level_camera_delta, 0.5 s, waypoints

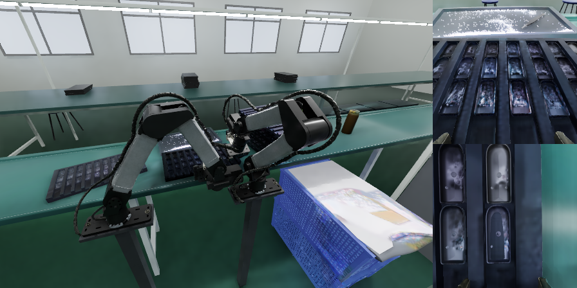R 86 475 696, -11 90 41, 95 -4 32, 51. L -54 479 636, -32 27 91, 94 0 33, 78. Camera 509, 0 50 87, 100 0 0

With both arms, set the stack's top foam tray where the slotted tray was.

R494509493495500504495 L491508497498499505495
